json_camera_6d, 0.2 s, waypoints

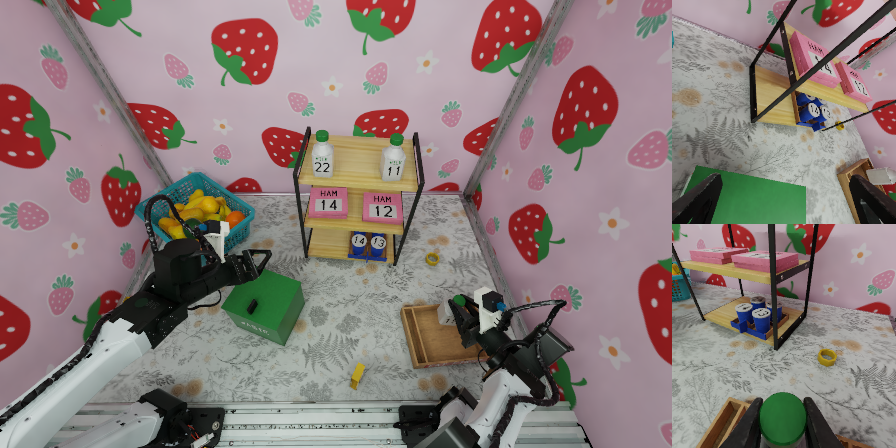R 292 186 673, -38 -57 73, 92 -31 24, 28. L -194 78 667, 53 -28 80, 79 -19 -59, 91. Camera 791, 0 -63 -77
{"right": {"position": [0.292, 0.186, 0.673], "rotation": [-0.092, -0.763, -0.640, 0.920, -0.311, 0.238], "gripper": 0.028}, "left": {"position": [-0.194, 0.078, 0.667], "rotation": [-0.318, -0.941, -0.119, 0.785, -0.191, -0.589], "gripper": 0.091}}

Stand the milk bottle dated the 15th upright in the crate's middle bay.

{"right": {"position": [0.294, 0.187, 0.678], "rotation": [-0.094, -0.765, -0.637, 0.922, -0.308, 0.235], "gripper": 0.000}, "left": {"position": [-0.194, 0.078, 0.667], "rotation": [-0.318, -0.941, -0.120, 0.785, -0.190, -0.590], "gripper": 0.091}}
